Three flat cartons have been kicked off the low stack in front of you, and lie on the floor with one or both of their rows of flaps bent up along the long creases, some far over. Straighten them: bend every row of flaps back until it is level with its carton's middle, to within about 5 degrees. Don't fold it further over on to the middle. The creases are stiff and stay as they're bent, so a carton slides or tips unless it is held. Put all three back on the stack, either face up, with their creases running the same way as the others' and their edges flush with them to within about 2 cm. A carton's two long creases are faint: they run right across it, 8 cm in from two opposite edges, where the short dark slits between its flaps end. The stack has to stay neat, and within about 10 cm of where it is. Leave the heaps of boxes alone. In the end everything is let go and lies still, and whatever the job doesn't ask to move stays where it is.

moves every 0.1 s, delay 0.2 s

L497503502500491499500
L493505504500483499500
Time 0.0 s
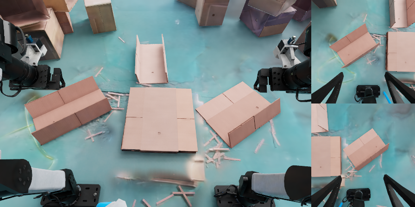C555 R596617345501589545600501496095 L417618350501590544600499500095

L493511505499476498500
L493514505499472497500
L494517504498470497493
L494517504498469497493
L494517504498469497494
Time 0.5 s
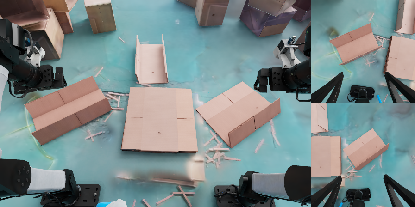C555 R596617345501589545600501496095 L416623351494591541597496523092

L494518505497469497500
L494520505496470497500
L495521504496470498500
L495521503496470498494
L495521502496470498494
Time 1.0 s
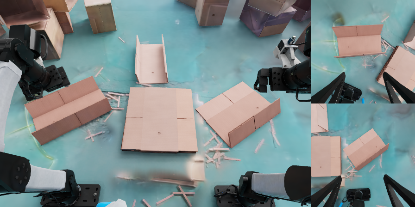C555 R596617345501589545600501496095 L416630353486593533584494554086

L495520502496470498494
L495521501495470498500
L495521501495470498500
L495521500494470498500
L496521498494471499495
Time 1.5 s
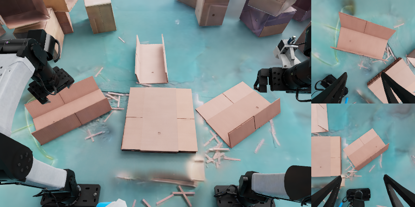C555 R596617345501589545600501496095 L416638355481596522558494581078

L497520498494471499495
L497519497494471499495
L496519496493471499500
L496518497493471499495
L496516497493471499500
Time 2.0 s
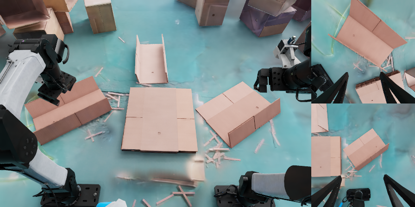C555 R596617345501589545600501496095 L415647357480598509529497596070

L497515498494471499500
L497515497494471499500
L498515496493471498495
L497516496493470497495
L498516496492470497494
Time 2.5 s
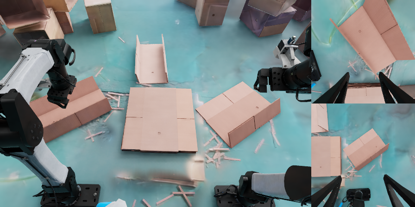C555 R596617345501589545600501496095 L415654360481598498496501600064

L499516495492471497500
L500516494492471497500
L500514493492473497500
L500510492492478497500
L500508492493482497495
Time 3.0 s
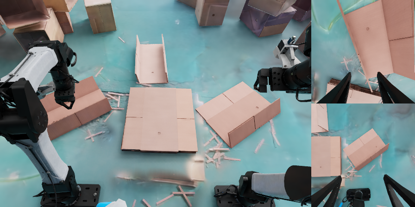C555 R596617345501589545600501496095 L414661362487599490467506594060

L500506491493485498495
L500507491492486498500
L500507492492487498500
L499507491492490498500
L498506490491492498500
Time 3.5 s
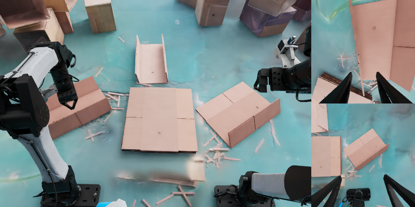C555 R596617345501589545600501496095 L414665363491599486451508587055

L498503490492494499500
L499501490493496499500
L500500488493497499500
L500499488493498499500
L500499488493498499500
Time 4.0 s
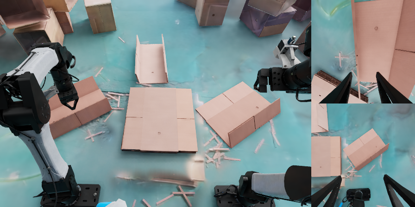C555 R596617345501589545600501496095 L414667364493598484447510584055

L500499488493498499500
L500499489494498499500
L501499491495499499500
L501499494497500500500
L501500497
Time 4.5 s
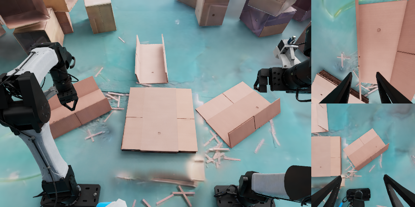C555 R596617345501589545600501496095 L413666362494598479446514583055

hold
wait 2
L501510500499500498500
L501519500498500496500
L501532496496500495491
L499541493495500495491
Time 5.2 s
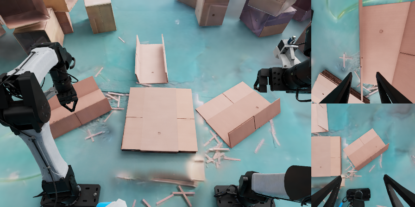C555 R596617345501589545600501496095 L414667361495597477445517582055

L499537492497500496490
L499530494499501498495
L500519496500502498489
L500513496500502499492
L500509498500502499462
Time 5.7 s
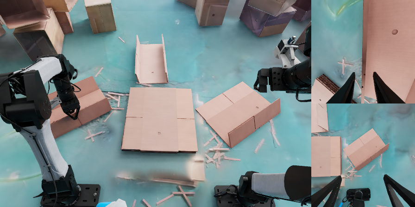C555 R596617345501589545600501496095 L414679356499595470444525579038

L500507498500501499465
L500505499501501499487
L499505501501500500495
L499505501501500500495
L499505501501500500495
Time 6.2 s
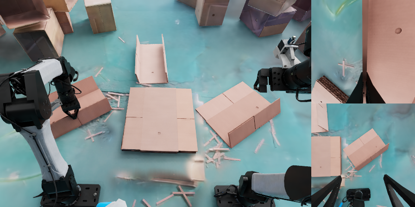C555 R596617345501589545600501496095 L414680355500595469446526580005

L498492497502500502495
L498479493502500504495
L501465493505503505495
L503451494509506507495
L504448494510507507495
L512461494507514505495
L518477494504521503495
